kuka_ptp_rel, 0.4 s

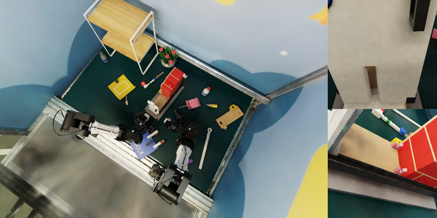R joints 4 94 36 19 -52 -74, 348 -152 90, 42 80 -42, 79 -10 61, 61. L joints -70 112 46 34 -62 -27, 271 -29 78, 96 -10 -26, -11 -99 -2, 91. Camera 183 -180 1007, 18 11 -98, 53 -84 1

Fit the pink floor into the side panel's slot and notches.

R: PTP_REL {A1 -2.01, A2 1.76, A3 7.71, A4 -11.04, A5 5.80, A6 10.90}
R: GRIP(47.5)
L: PTP_REL {A1 -0.30, A2 0.21, A3 0.30, A4 -0.44, A5 -0.52, A6 -0.40}
L: GRIP(91.8)
